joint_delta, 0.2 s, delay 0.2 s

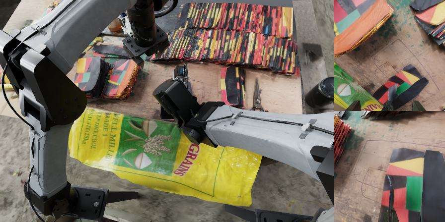R joints 54 114 64 1 19 41, 327 48 52, 63 31 -71, 19 -95 -25, 3. L joints -27 133 134 -91 -4 -71, 404 122 149, 3 5 -100, 70 -71 -1, 60. Camera 60 0 576, 40 11 -91, 12 -99 -7

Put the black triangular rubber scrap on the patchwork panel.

R521524600375569343497 L501502497502501500501
